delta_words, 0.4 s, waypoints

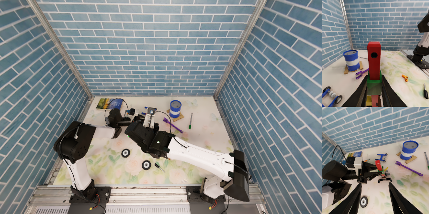R -71 531 334, -16 49 86, 97 26 3, 58. L -82 633 415, 100 1 8, 8 -1 -100, 26. Camera 801, 1 77 64, 100 -1 0

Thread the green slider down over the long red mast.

R right 0 tipaway 0 open 1 L up 2 near 1 tipaway 1 close 1
